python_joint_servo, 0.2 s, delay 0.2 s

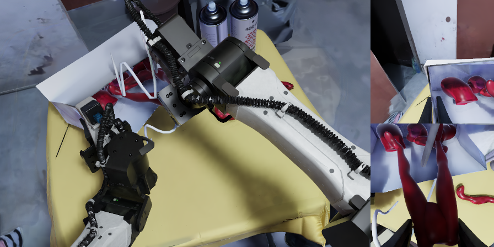R joints 33 104 111 -68 2 6, 370 1 251, 42 23 -88, 44 -90 -3, 56. L joints -26 81 37 33 -57 0, 387 200 221, 85 52 -10, 50 -85 -16, 6. Camera 9 -10 861, 45 3 -89, -19 -97 -12
right.servo_j([0.575, 1.816, 1.935, -1.191, 0.030, 0.110])
right.gripper.move(0.056)
left.servo_j([-0.450, 1.420, 0.649, 0.581, -0.993, -0.006])
left.gripper.move(0.006)

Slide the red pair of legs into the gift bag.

right.servo_j([0.575, 2.014, 2.115, -1.163, 0.020, 0.107])
right.gripper.move(0.049)
left.servo_j([-0.450, 1.420, 0.649, 0.578, -0.993, -0.006])
left.gripper.move(0.000)
